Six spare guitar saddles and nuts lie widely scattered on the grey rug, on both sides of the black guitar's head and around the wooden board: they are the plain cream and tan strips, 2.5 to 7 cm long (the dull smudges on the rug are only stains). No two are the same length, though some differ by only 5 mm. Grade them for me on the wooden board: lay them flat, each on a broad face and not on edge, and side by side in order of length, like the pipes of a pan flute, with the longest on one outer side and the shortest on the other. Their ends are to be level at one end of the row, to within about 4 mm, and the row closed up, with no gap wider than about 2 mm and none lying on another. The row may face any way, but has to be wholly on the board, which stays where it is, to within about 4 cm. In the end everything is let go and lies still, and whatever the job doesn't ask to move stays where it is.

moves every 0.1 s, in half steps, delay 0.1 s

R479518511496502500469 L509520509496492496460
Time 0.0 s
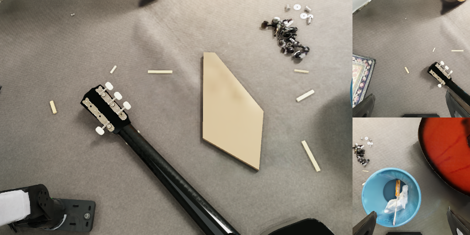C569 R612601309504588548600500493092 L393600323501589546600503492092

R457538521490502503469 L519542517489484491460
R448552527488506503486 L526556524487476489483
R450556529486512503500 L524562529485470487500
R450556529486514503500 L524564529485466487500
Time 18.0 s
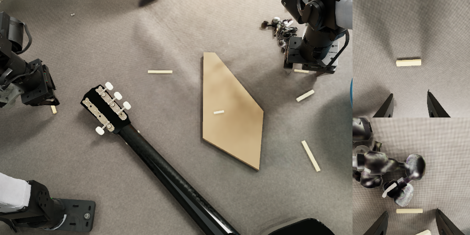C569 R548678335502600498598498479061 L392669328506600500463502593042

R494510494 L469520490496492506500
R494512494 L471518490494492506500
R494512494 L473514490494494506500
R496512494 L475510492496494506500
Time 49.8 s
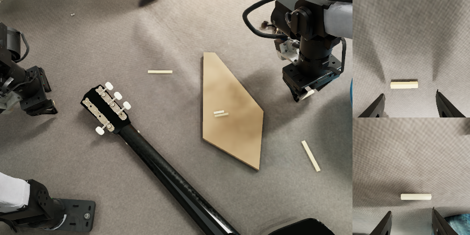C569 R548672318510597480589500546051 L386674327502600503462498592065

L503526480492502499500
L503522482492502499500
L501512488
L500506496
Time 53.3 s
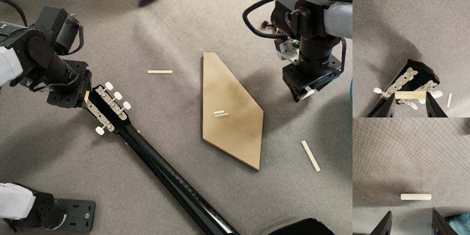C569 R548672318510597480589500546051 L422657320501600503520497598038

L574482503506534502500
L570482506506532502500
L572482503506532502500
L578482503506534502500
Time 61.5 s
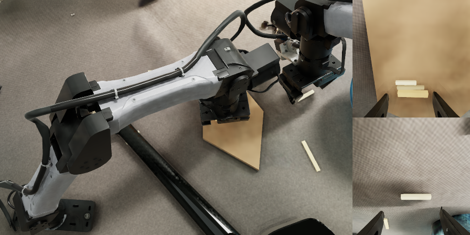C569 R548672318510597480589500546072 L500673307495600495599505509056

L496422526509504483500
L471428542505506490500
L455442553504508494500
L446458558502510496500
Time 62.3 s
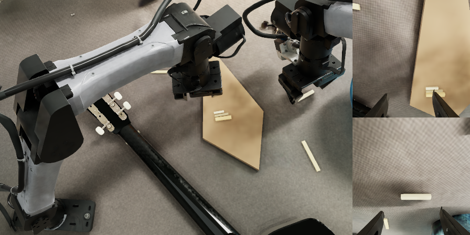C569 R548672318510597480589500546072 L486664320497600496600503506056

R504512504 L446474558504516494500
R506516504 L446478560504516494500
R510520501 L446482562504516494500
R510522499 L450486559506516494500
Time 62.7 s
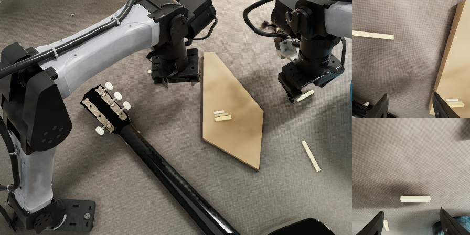C569 R548672319509598481589500545072 L475665329496600494600504501056

R510522497 L457496555506516494500
R506522498 L465502546506514494500
R506522498 L474504540506514494500
R506524496496498496500 L480504531506512496500
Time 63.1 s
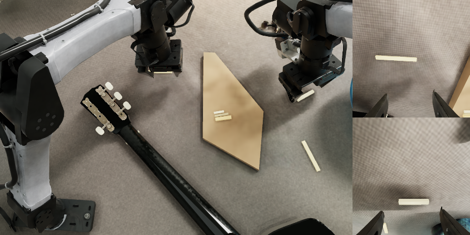C569 R548673319509598482589500545072 L466667337496600494600504496056

R506524496496498496500 L486502527504510496500
R508524496496498496500 L491500523504508498500
R508526496496498496500 L495504520504506496500
R508526494494498494500 L499510516504504496500
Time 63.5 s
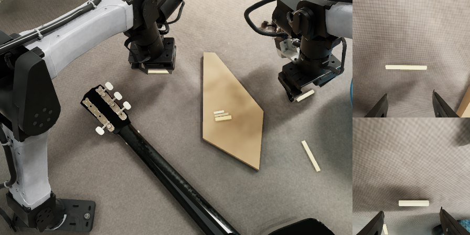C569 R548673320508598483589500545072 L462669340497600494600503492056

R508526494494498494500 L499514514
R508526496494498496500 L501514512
R506524496496498496500 L501514512
R506524498496498496500 L501514510
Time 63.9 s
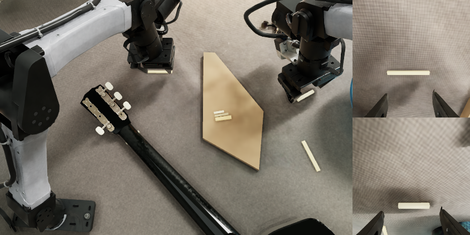C569 R548674320509598482589500545072 L461670341497600495600502491056

R508524496496498496500 L503512510
R508524496494498496500 L505508510
R508522494494498496500 L504506508
R508522494494498496500 L504506508
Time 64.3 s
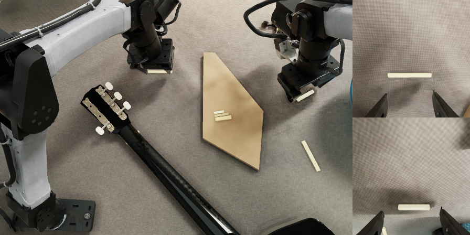C569 R548675320508598483589501545072 L461671341497600496600502490056

R508520494496498496500 L504506508
R508520494496498496500 L505506510
R506516496496498496500 L504504508
R504510498 L504504504
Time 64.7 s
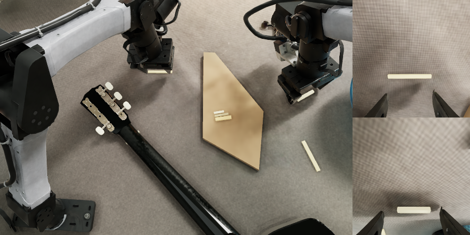C569 R548676319509598481589501546072 L461672342498600496600502490056

R504504500 L506502504
L506498504
L506498504
L504496504
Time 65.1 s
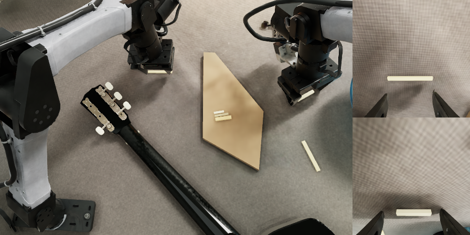C569 R548677319510598480589501546072 L461673342497600495600502490056

L504496504
L504496504
L504496504
L502496502
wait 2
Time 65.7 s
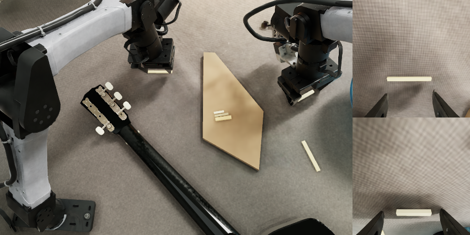C569 R548677319510598480589501546072 L461672342498600496600502490056

hold
R502502500500500498494
R502502502500500498494
R502502500500500498488
R500502500500500500488
R498500500500500500488
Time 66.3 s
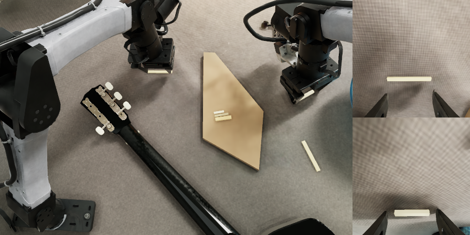C569 R549677319511598481589499546059 L461672342498600496600502490056

R498500498498500500488
R498500498498500502488
R494500500500500502488
R494500498498500502488
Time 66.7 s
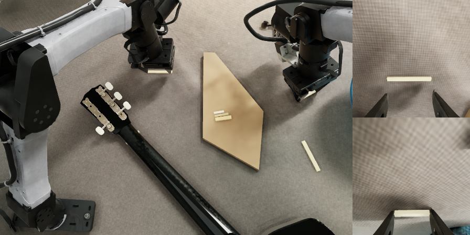C569 R550677320512598481589498546045 L461672342498600496600502490056

R494500496498500502488
R494500500500500502494
R494500498500500502494
R496500498498500502494
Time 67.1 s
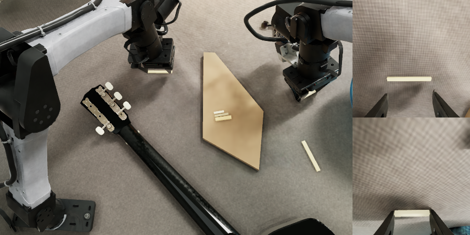C569 R550677320512598481589498546044 L461672342498600496600502490056

R496500498498500502504
R496500500
R496500500
R496500500
R496500500
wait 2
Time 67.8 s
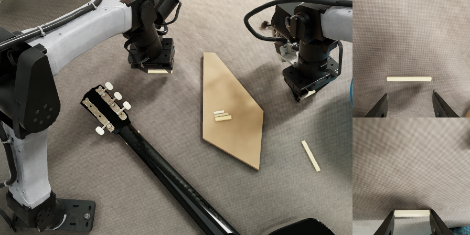C569 R549677320511598481589499546044 L461672342498600496600502490056

R493454510512500507500
R487408523527500514500
R454386509527508514500
R430368496529516510500
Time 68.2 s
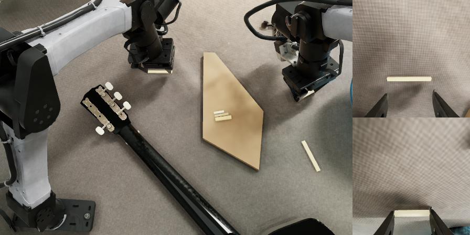C569 R548675320508598482589501546044 L461672342498600496600502490056

R411396486524522506500
R410428478520524503500
R420448477516528501500
R447460489514526501500
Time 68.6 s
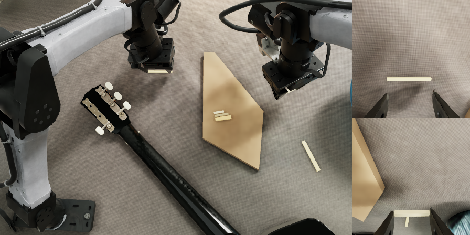C569 R533663316504599489591501542044 L461672342498600496600502490056

R447474489512526499500
R443484484510526495500
R429486478512526495500
R445486483512522497500
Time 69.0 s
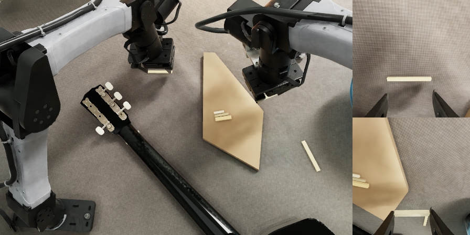C569 R522661313502600491594501534044 L461672342498600496600502490056

R447490487512522497500
R443492488512524497500
R437498486512526497500
R449496485512522497500
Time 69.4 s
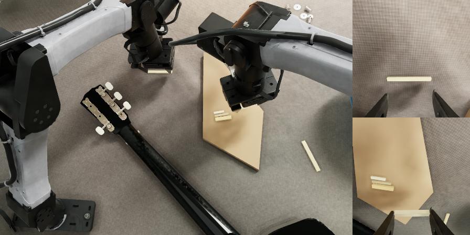C569 R511663308501600493596501527044 L461672342498600496600502490056

R461502490512522497500
R470506498512520497500
R474510502512520497500
R474508500512516497500
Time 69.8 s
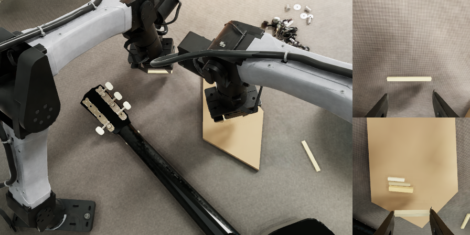C569 R503666304502600492598499521044 L461672342498600496600502490056

R478502503512514499500
R480496507514512501500
R483494509514512501500
R487494509512510499500
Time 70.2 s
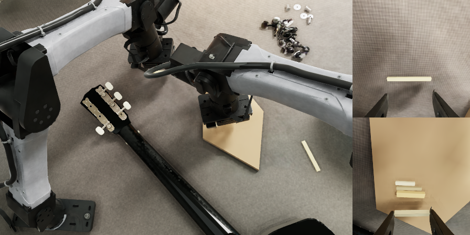C569 R500670302502600493599499517044 L461672342498600496600502490056

R491494509512510499500
R493496510512508499500
R495496510512506499500
R499496508510506497500
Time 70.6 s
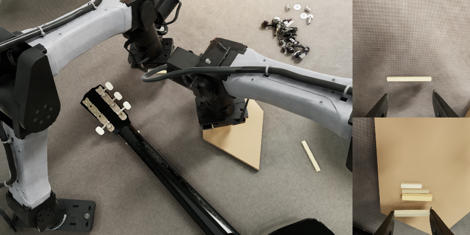C569 R498671302501600493599500515044 L461672342498600496600502490056

R502496508510504497500
R502494508510504497500
R504492508510504497500
R506492508510504495500
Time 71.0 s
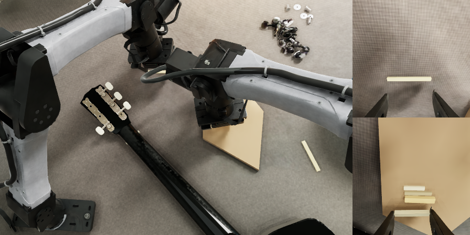C569 R497672302500600494599500514044 L461672342498600496600502490056

R506492506510504495500
R506492508510504495500
R506492508508504496500
R506490508506502498500
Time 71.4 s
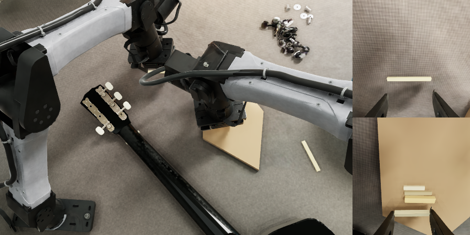C569 R497672302502600496599499513044 L461672342498600496600502490056

R504490506
R502492502
R502490500
R500490500
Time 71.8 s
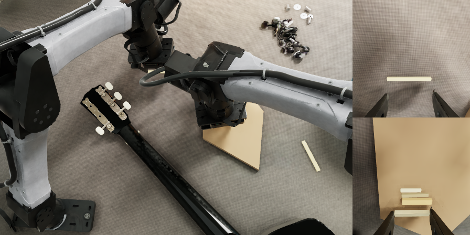C569 R498672303503600498599497512044 L461672342498600496600502490056

R500490500
R498490500
R498490500
R498490500
R498490500
R498492500
R498496500
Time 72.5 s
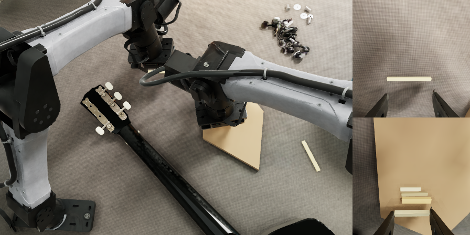C569 R498671303503600498599497512044 L461672342498600496600502490056

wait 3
R504504502498502500500
R508506505498504498500
R512506503
R512510505496502496500
R516512505496502494500
R512512507
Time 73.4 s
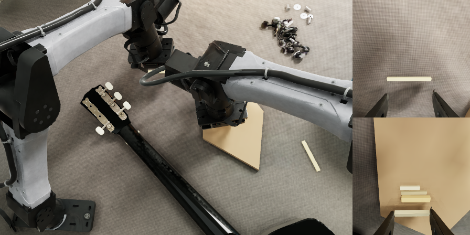C569 R498671303503600498599497512044 L461672342498600496600502490056

R509514509
R508514507
R508514507
R508514505
R508514505
R508514505
R506514504
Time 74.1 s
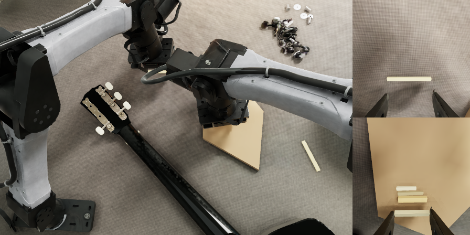C569 R499671303504600497599496512044 L461672342498600496600502490056

R506514502
R504514498
R504514498
R502512498
R502510498
R502510498
R502510498
R502508498
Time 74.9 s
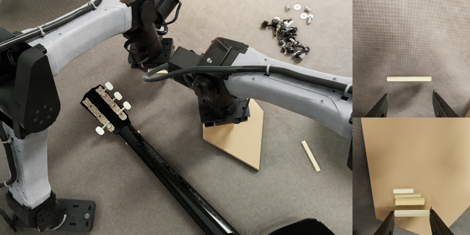C569 R500672304504600497599496511044 L461672342498600496600502490056

R500506498
hold
hold
hold
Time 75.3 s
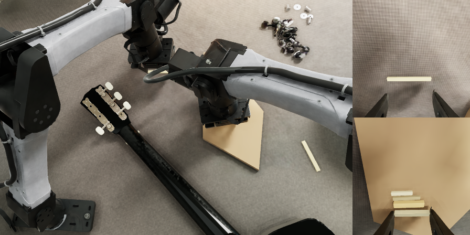C569 R500673304505600496599495511044 L461672342498600496600502490056

hold
hold
R500498500500500500518 L500500500500500502536
R498498500500500500518 L500500500500500500536
R498498500500500500511 L500500502500500500516
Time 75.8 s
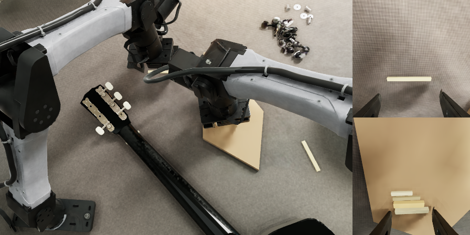C569 R500673304505600496599495511056 L461672342498600496600502490083

hold
R496496502
R496494502
R492466504504500508500
R487436509509500515500
R487424509511500517500
R500412504511486517500
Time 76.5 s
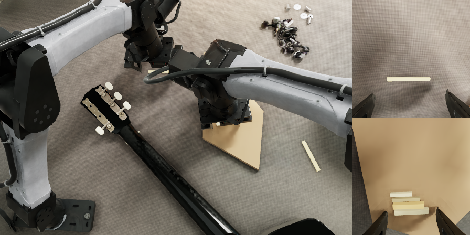C569 R500673304505600496599495511062 L461672343498600497600502490091

R514404499511472513500
R533418490507458510500
R545438485504450506500
R555456481504446504500
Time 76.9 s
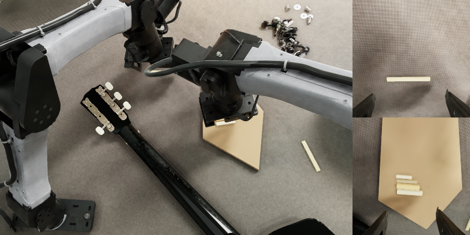C569 R503664303501600499597499524062 L461672343498600497600501490091

R555462483504444504500
R555460483506444506500
R555458483506444506500
R555460481506442506500
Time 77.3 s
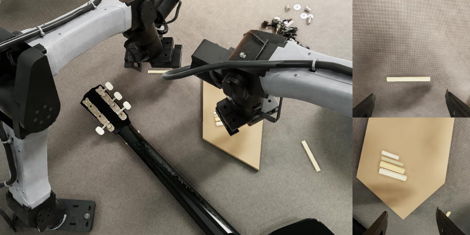C569 R512662299503600498587498549062 L461672343498600497600501490091

R555462481504442506500
R555468481504442506500
R557470482504442506500
R555472481504442506500
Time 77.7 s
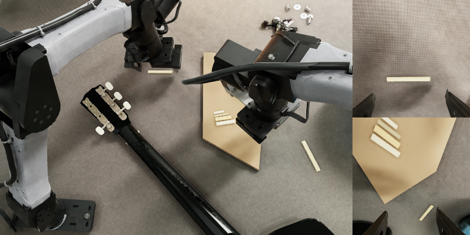C569 R522659296503600498571499570062 L461672343498600497600501490091

R555476481504442506500
R555478479504442506500
R557482478504442506500
R555486479504442506500
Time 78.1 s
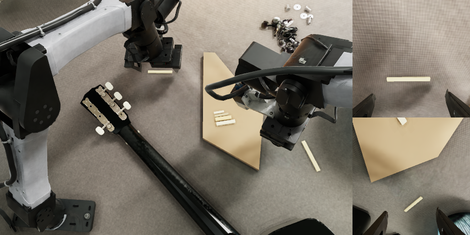C569 R532658292504600498549500587062 L461672343498600497600501490091

R555488479504442506500
R555492479504440504500 L498508500
R557494478504440504500 L496514502
R557496480504440504500 L494520504
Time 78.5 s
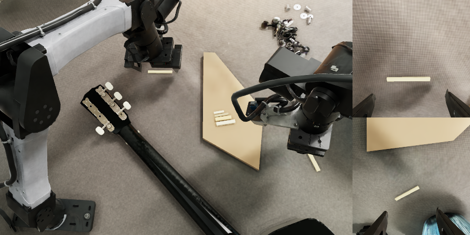C569 R541658289503600498524501597062 L461672343498600497600501490091

R557500480504442506500 L494526504
R537496488504458506500 L492522504
R533498486504460504500 L492522502
R531500486504462504500 L492520501
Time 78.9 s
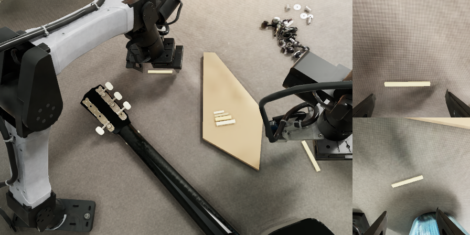C569 R549659286503600498499502600062 L462674344498600497600501490091

R535502486502464504500 L492522501
R524498493504474504500 L490518499
R520498493504476504500 L490518497
R519500491504478504500 L490518497
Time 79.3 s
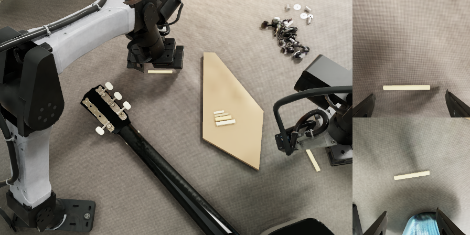C569 R553661285503600498484503599062 L462675344499600497600501491091

R521500491504480504500 L490520497
R520500493504482504500 L490522497
R520500493504482504500 L488522497
R520500493504482504500 L488520497
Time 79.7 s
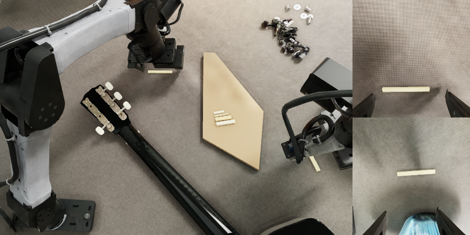C569 R556662284503600498475503597062 L462675344499600497600501491091

R516498493504486504500 L490518497
R512496495504490504500 L490516497
R508496498504494504500 L490516497
R506496498504496504500 L490514497
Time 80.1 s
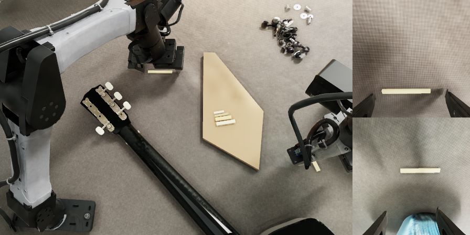C569 R558662283503600498469503595062 L462676345499600497600501491091

R506496498 L490514493
R506496498 L492510495
R504496498 L496506496
hold
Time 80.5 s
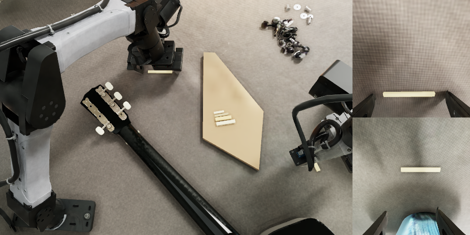C569 R558662283502600499468502595062 L461677344498600496600502490091

hold
hold
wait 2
L500502498500500500494
L500502498500500502494
